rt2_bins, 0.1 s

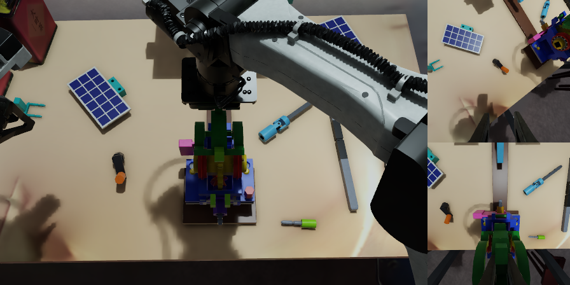R 343 -13 284, 19 0 -98, 0 -100 0, 12. L 301 281 308, 29 -37 -88, -56 -81 16, 28. Camera 12 -7 856, 41 0 -91, -1 -100 -1

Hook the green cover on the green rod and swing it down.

0 128 128 128 128 128 128 255 128 128 128 128 128 128 177
